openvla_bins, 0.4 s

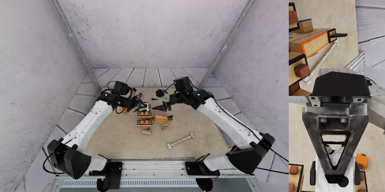R 56 45 552, -88 24 41, -3 -88 47, 57. L -5 70 590, 83 27 49, 56 -45 -69, 32. Camera 784, 0 -65 -76

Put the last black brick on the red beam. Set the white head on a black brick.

128 128 128 128 127 128 159 128 127 128 129 129 128 0
